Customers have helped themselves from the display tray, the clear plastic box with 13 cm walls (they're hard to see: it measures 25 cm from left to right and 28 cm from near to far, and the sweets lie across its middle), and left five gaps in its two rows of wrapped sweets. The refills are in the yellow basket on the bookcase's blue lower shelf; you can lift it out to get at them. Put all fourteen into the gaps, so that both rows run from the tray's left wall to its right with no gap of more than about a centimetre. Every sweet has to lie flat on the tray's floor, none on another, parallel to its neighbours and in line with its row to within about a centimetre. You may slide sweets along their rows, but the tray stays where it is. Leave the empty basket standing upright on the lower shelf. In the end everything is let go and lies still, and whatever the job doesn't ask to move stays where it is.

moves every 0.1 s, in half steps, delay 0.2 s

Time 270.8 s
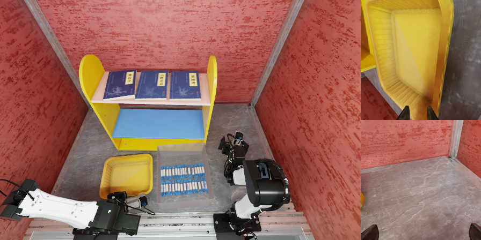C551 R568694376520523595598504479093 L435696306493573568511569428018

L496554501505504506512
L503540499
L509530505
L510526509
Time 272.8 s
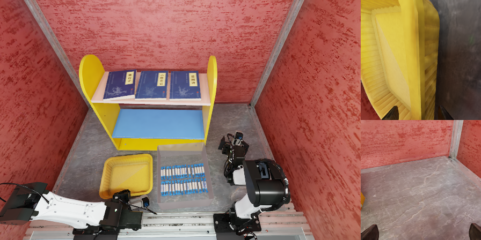C551 R568694376520523595598504479093 L434710310492571570507571430041

L500500500499500502482
hold
hold
hold
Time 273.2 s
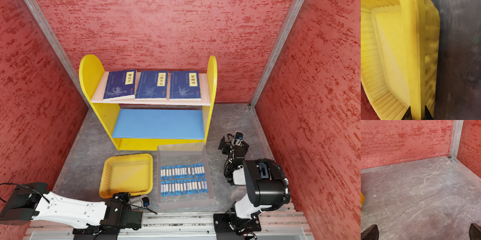C551 R568694376520523595598504479093 L434710310492570570507571430010

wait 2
L501490496
L501478496
L502468494
L502462492
L500472494
L497484495
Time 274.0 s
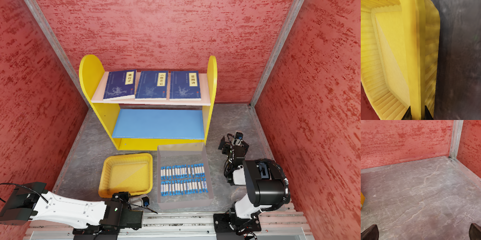C551 R568694376520523595598504479093 L434708310491571570506571430010

L495492496
L497494497
L501494496
L501494496
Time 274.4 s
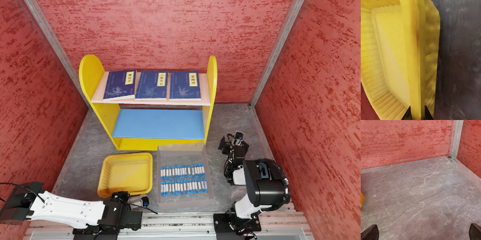C551 R568694376520523595598504479093 L434706309491570570505571430010

L503494497
L503496499
hold
hold
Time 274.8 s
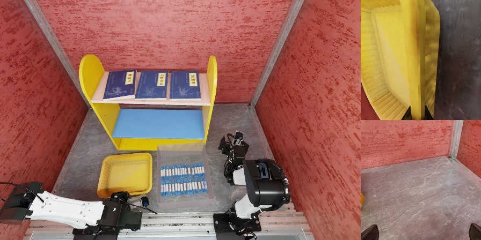C551 R568694376520523595598504479093 L434705309491571570506571430010

hold
L500476500
L500452500
L490412497
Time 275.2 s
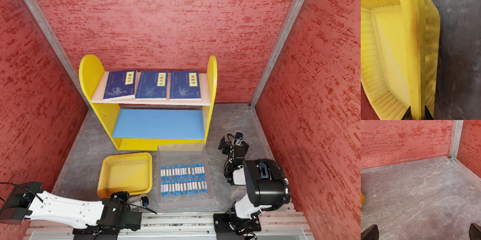C551 R568694376520523595598504479093 L434705309491571570507571430010

L477388493
L474372502501502509490
L474368515502502515490
L496378539501508517490
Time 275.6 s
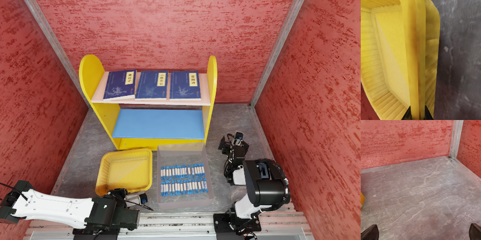C551 R568694376520523595598504479093 L436690308497572570511570429010

L519390558502514520490
L536420566502520520490
L553442565503526518490
L566460565502528513490
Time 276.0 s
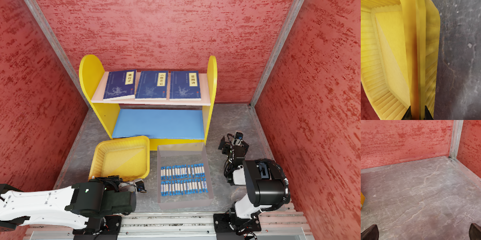C551 R568694376520523595598504479093 L436670314496572570512569429010

L560474548502524507490
L560478556502522501490
L556478568503520497490
L561476586504518495490
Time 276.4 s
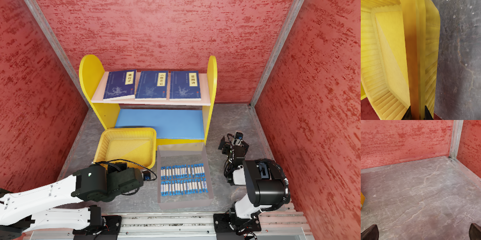C551 R568694376520523595598504479093 L442664322494572569500569428010

L558480568505518491490
L556488574505520489490
L548494582505518489490
L544498600507516490490
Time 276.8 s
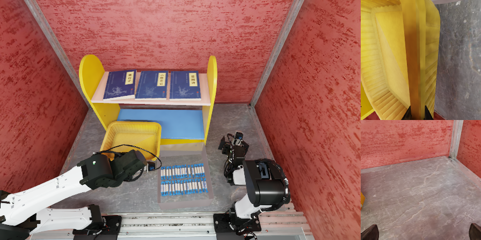C551 R568694376520523595598504479093 L445663332495573568495568427010

L546496579509516490490
L548496582510518487490
L542498588511518485490
L536504606510516487490
